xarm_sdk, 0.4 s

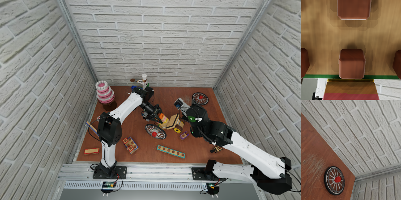R 276 -151 361, 95 -6 -29, 22 -54 81, 42. L 256 -10 220, -42 -74 -52, 89 -45 -8, 31. Camera -115 67 889, 62 0 -79, 1 -100 1
right.set_servo_cartesian([275.9, -150.7, 360.9, 109.7, -30.1, 76.4])
right.set_gripper_position(388)
left.set_servo_cartesian([256.0, -10.3, 219.7, -171.4, 58.3, 70.7])
left.set_gripper_position(281)

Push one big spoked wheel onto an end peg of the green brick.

right.set_servo_cartesian([313.8, -170.4, 335.4, 120.1, -27.0, 71.1])
left.set_servo_cartesian([256.5, -7.8, 216.3, -180.3, 47.2, 60.2])
left.set_gripper_position(0)
